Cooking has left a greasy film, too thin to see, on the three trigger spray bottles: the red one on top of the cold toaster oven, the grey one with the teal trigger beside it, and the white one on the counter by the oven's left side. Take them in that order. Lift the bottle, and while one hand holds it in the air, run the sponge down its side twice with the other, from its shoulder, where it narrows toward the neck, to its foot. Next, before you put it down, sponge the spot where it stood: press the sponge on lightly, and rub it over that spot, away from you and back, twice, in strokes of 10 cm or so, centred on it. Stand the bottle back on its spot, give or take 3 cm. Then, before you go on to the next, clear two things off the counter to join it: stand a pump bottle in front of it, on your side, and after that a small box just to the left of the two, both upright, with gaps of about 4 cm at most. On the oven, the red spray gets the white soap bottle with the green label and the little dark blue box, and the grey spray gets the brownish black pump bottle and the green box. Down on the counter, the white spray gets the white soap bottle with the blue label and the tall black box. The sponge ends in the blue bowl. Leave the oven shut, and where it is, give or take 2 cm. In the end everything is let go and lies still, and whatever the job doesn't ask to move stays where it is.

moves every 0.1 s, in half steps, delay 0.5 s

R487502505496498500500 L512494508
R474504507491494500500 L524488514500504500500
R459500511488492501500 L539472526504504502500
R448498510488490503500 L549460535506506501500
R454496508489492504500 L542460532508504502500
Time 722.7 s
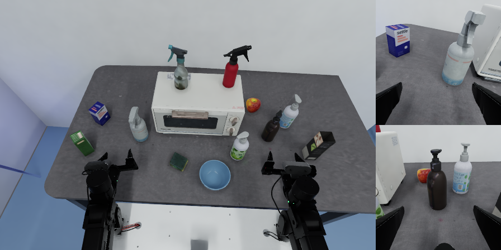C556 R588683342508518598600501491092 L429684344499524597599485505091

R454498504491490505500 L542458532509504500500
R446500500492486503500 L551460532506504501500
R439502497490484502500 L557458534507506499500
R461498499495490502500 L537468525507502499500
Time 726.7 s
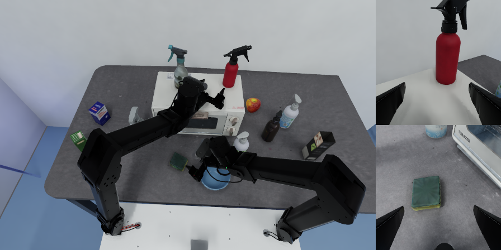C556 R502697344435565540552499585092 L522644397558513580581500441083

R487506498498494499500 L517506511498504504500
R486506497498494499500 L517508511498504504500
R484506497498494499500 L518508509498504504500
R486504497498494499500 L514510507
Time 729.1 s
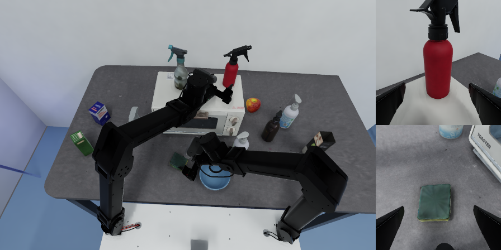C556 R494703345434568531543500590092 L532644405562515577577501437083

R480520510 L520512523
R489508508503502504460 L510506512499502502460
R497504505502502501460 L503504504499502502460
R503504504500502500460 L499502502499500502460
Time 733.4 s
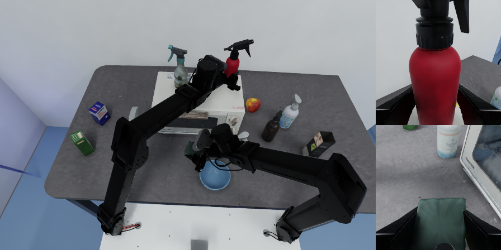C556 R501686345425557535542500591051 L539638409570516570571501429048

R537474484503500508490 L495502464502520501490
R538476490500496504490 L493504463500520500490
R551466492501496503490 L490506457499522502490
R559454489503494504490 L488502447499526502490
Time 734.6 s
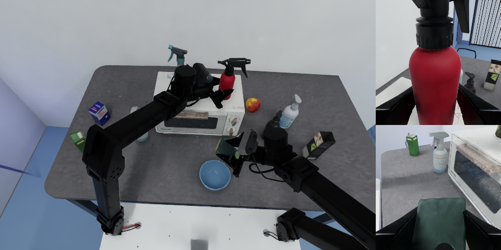C556 R528663338417538540544499590051 L533637386592515537537502407048

R526460502502492505490 L491506460496518503490
R519462507500492504490 L490508457496520503490
R523448520502492505490 L484510450496526503490
R524442523504490506490 L485508444496528503490
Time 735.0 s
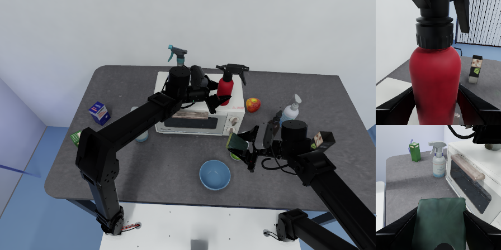C556 R535654340415535538541499591051 L531636378596515524523503403048

R506450521502490505490 L486508442496528503490
R488456525500492504490 L483508438496530503490
R471466524500496504490 L485510448496526503490
R458476517 L489510459496520503490
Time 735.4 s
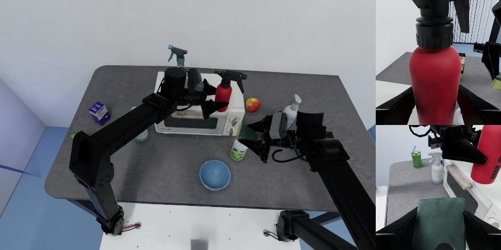C556 R542643344412531535537499593051 L529635369598515508508503400048

R461478516 L494510475496512503490
R470476516 L497510488496506503490
R477480515 L498508495
R480484513 L498508495
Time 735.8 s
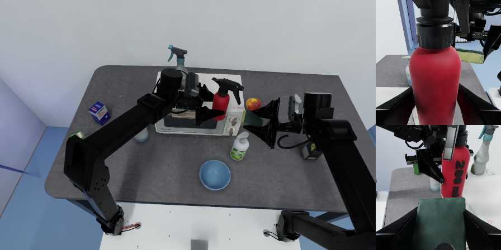C556 R540637349409529531532499595051 L526634360599515493493504400048

R484486510 L498506495
R492490507 L498506495
R494492508 L500504496
R492492507 L499504497
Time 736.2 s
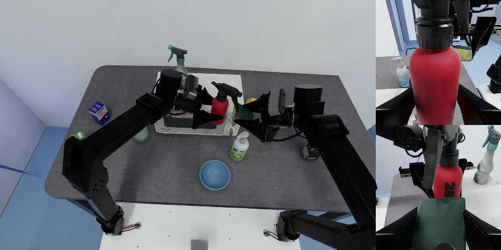C556 R532633351409528531532499595051 L526635358598516489488504401048

R488488507
R488488507
R492490507
R497492505
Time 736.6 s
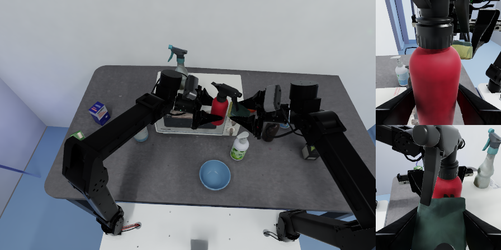C556 R530631352409528531532499595051 L526635357598516488488503401048

R498494504
R498496504
R498496504
R498496504
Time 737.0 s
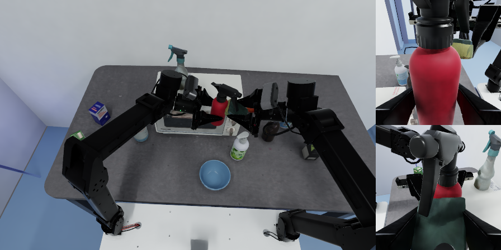C556 R528630353409529531532500595051 L525635357598516488488502401048

R499496502
R499496502
hold
hold
hold
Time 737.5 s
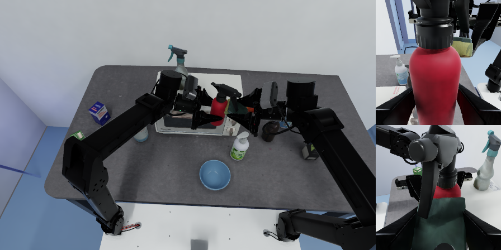C556 R528630353409529531533500594051 L525636357598516488488502401048

hold
R498500499
R497498501
hold
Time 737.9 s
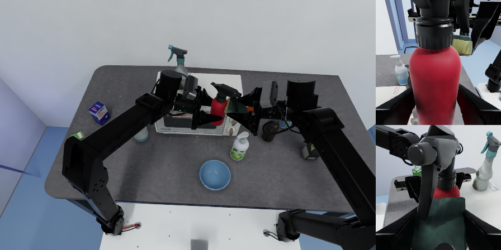C556 R528629353410528532533499594051 L525636357598516489488502401048

hold
R498516499
R498532499
R498550499
R498566499 L503492499
R499578497492498498490 L503484499504502495490
R495584496488498497490 L504478495505504494490
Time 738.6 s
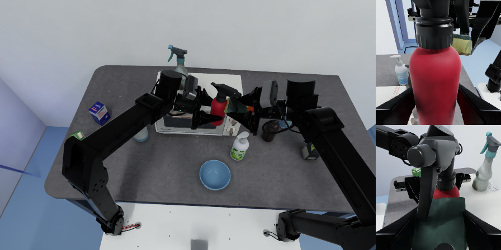C556 R528629353410528532533499594051 L525636357598517489488502401048

R495570497494498499490 L504480495505504494490
R494562499 L503484495504504495490
R495560497 L503486495503504495490
R495556497 L504486493502504496490
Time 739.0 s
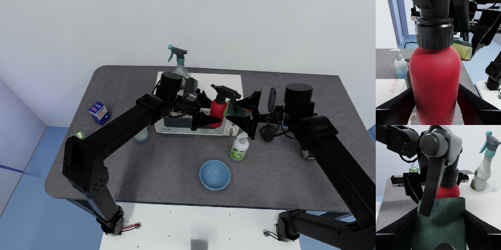C556 R528638354410527533534497594051 L525639358598519490490499401048

R510534489 L504486493503504495490
R526514484 L504488493502504496490
R526480484 L501490494
R520458487 L495504506
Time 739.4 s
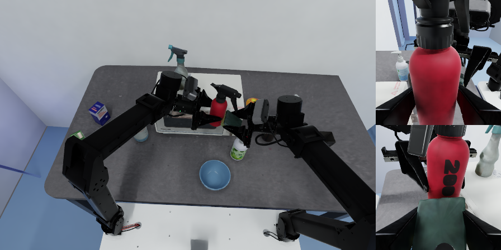C556 R528650354410527533534497594051 L525638358598518490490500401048

R512428490 L494512517497492505490
R507414490 L495514515498492504490
R496422494 L497510510
R487438498494498499490 L499506506
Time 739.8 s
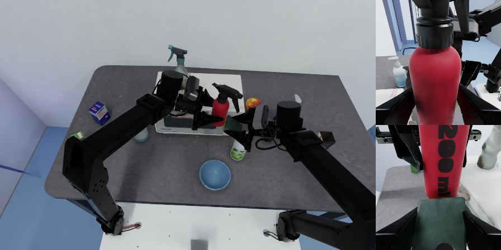C556 R531650353409528532533499594050 L526634355598515485485503401048

R483464503492500498490
R483480507493504496490
R491496505495504497490
hold
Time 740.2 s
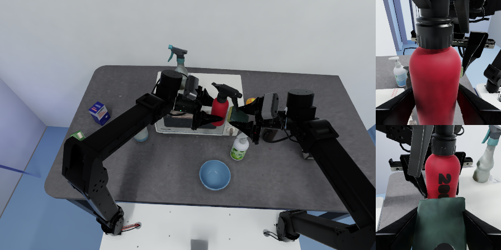C556 R531633352409526532532497595050 L526635357598516488488502401048

R501520498 L503500495
R501536498 L503500495
R501554498 L503498495
R501568498492500498490 L503492495
